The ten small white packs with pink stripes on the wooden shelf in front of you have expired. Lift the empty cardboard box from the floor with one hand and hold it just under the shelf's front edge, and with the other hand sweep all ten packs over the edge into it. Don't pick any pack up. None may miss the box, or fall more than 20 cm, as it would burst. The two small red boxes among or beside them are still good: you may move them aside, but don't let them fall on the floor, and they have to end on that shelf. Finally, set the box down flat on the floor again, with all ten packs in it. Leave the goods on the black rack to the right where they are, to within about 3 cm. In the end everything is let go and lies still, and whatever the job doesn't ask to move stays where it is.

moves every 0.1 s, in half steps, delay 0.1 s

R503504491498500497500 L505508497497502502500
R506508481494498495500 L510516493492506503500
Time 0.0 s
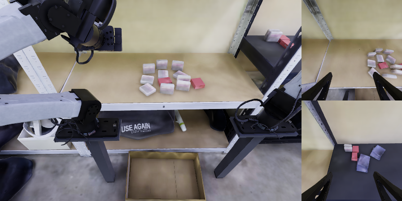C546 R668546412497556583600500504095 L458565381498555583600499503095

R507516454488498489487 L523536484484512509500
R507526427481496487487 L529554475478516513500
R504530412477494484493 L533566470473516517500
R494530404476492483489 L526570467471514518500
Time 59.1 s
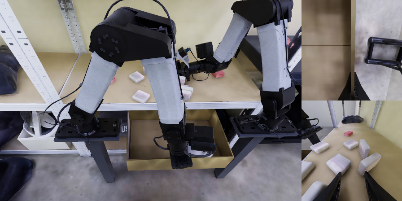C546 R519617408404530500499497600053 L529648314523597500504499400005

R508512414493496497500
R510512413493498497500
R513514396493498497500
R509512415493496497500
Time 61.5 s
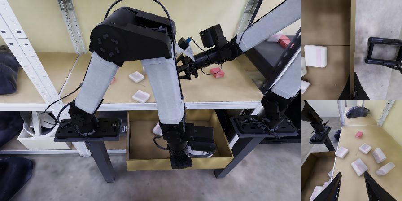C546 R519599388412548501501498600053 L529648314523597500504499400005

R514520492494500492500
R510516493495500493500
R505512494
R504508495
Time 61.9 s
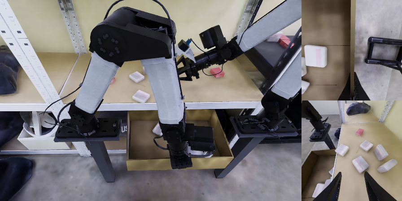C546 R521601388414551501501500600053 L529648314523597500504499400005

R502504496
R500504497
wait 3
R497502502499500506500 L499500498
R492502506501500512500 L496500498
R480500517500502522500 L493500500
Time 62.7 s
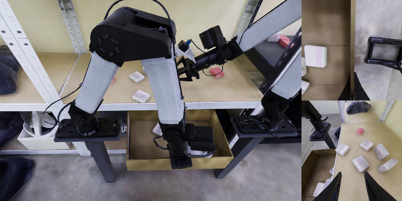C546 R521602388414551501501500600053 L529648314523597500504499400005

R471500525498502533500 L490498500
R453494540496504529500 L487496499
R436482552498506526500 L485494496
R423468564503506522500 L484490494
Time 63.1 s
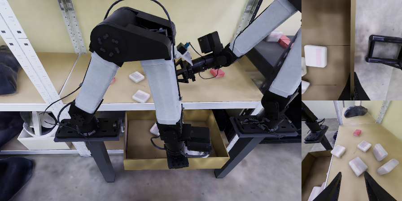C546 R518606392411545503504502600053 L525650315521598500504499400005

R430458556507504520500 L494486492
R434466556506506513500 L496482491498498494496
R438480558501506504500 L494482492497498492496
R435490572499506498500 L484484491498498494496
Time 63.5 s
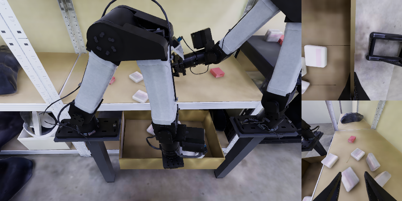C546 R509602401408539506507499600053 L522650315520598500503500400005

R440498578495506493500 L478488493498496494496
R453512576492504489500 L480488492498496494496
R464522574491500484500 L483488493498494494496
R473526577491496487500 L489486491498494494496
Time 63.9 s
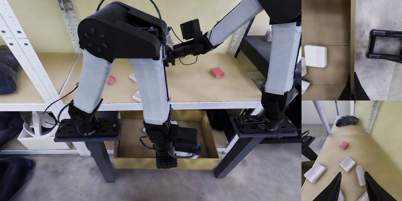C546 R500598412408538509508497600053 L517650315520598500501500400005

R482528583491494491500 L493488493498494494496
R487528582491492494500 L493488493498494494496
R491528550491490497500 L497490495497494495496
R486524544491486501500 L499490496497494495496
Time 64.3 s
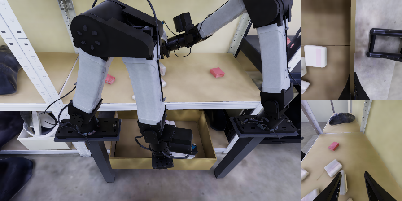C546 R496599429410542510510497600053 L513649314521598501501500400005

R482520547492484503500 L505490494497494495496
R476518568493484507500 L505490494497494495496
R484518550493488505500 L505490494497494495496
R492532530492488506500 L505490494498496497496
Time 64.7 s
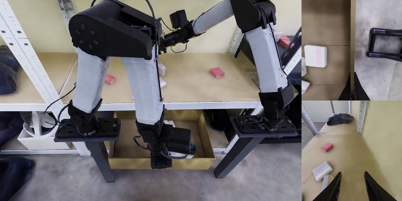C546 R493599440409541507506497600053 L513649314521598500502500400005

R490544514492488506500 L505490494498496497496
R486560508491488509500 L505490494498496497496
R488572504492490510500 L504492495
R489574495496490515500 L500496497
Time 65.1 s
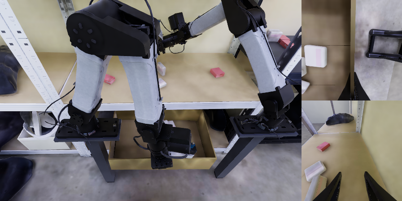C546 R492605444408540504504500600053 L513648314523597500502499400005

R489570491501492519500
R490558478501494519500
R494552463499494516500
R495536437496494512500
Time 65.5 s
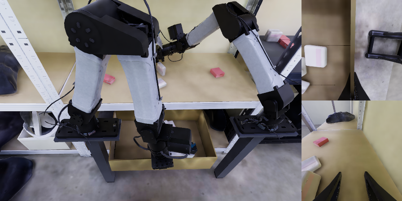C546 R492615443407536503503500600053 L514648314523597500504499400005

R493522417498494511500
R491510404500494510500
R485482401502494510500
R484484397497496507500
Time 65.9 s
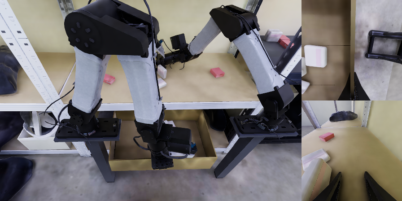C546 R494621432406534502502500600053 L514648314523597500504499400005

R489486400499498506500
R491484431
R492484432499500506500
R493484427499500506500
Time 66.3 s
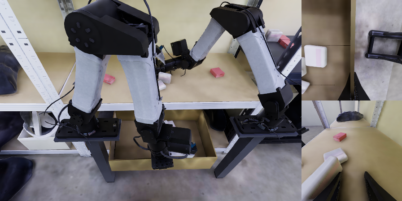C546 R493621418406534500500500600053 L514648314523597500504499400005

R495484409499498506500
R491482424499498506500
R492482425499498506500
R493484424499498506500
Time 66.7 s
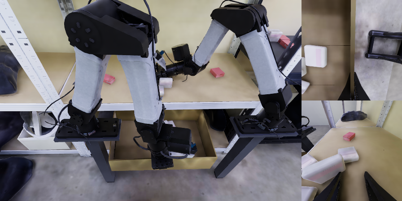C546 R494621406406534498498500600053 L514648314523597500504499400005

R495484413499498506500
R492484405500496507500
R494484404500498507500
R496484407499498508500
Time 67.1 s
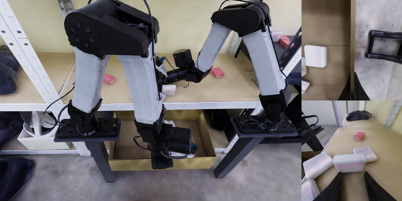C546 R494621393406534496496500600053 L513648314523597500504499400005

R497484433499500508500
R496484435499502506500
R498484428499502506500
R500486420
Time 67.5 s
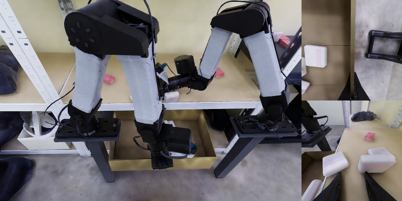C546 R494621381406534494494500600053 L513648314523597500504499400005

R499474440
R497466468500504503500
R500442500500506500500
R499422516500508497500
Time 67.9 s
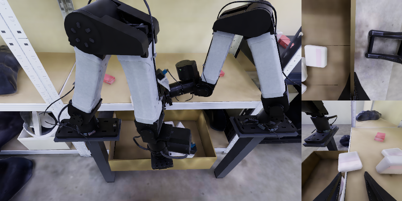C546 R494619372406534493492500600053 L513648314523597500504499400005

R501430526498508494500
R505454531496508491500
R504480548495508489500
R502486555498508490500
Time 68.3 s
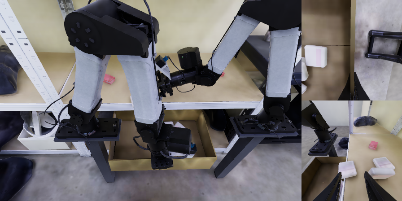C546 R494608374406534495495499600053 L513648314523597500504499400005

R498482546498504494500
R494476533
R492472527501498502500
R492472523
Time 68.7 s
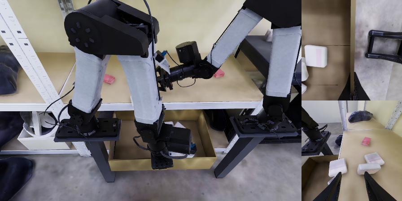C546 R495608382408540500500501600053 L513648314523597500504499400005

R491468518502496503500
R490468514503496505500
R490466514503496505500
R490466514502496506500
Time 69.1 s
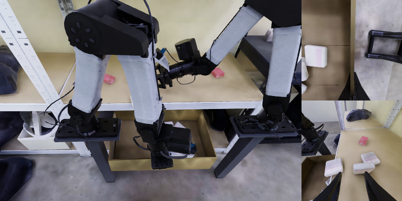C546 R495608386409542501502502600053 L513648314523597500504499400005

R490464517502496506500
R489464515503496508500
R489466508503496508500
R490468502503494508500
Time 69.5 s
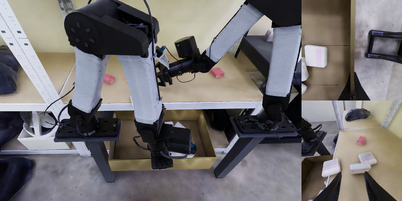C546 R495607388410543502503502600053 L513648314523597500504499400005

R488468501503494508500
R488468501504494509500
R488466504504494509500
R490470502504496509500
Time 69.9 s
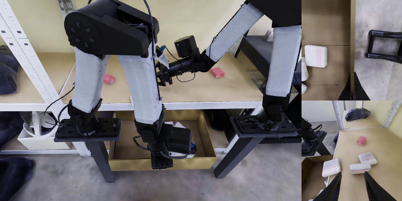C546 R495607388410543501502502600053 L513648314523597500504499400005

R494478502503498505500
R497490500
hold
hold
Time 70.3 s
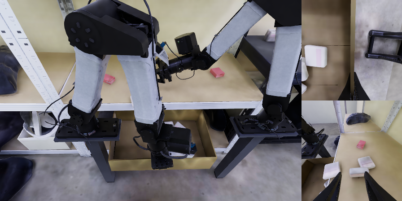C546 R494603388408540501501501600053 L513648314523597500504499400005

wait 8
R496502508
R489502515
R480502531
R477510540
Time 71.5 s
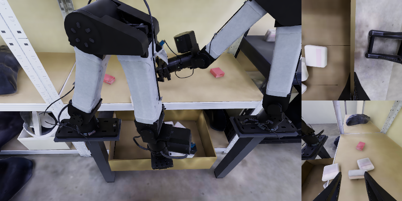C546 R492601390408538501501499600053 L513648314523597500504499400005

R471524557
R468538566493500493500
R464544571491498491500
R477542548491498491500
